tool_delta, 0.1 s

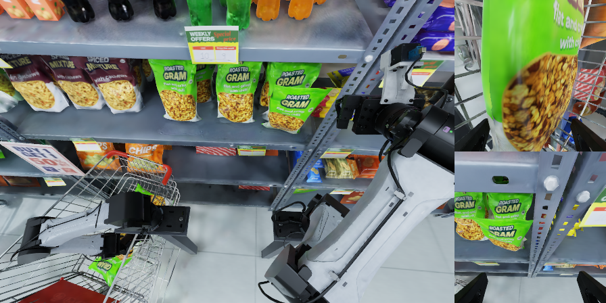R 287 333 316, 3 52 85, 100 -3 -2, 95. L -356 999 237, 25 63 74, 19 -78 60, 90. Camera 651, 0 86 51, 100 0 0

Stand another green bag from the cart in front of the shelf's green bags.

R500500500 L501502500498502500501
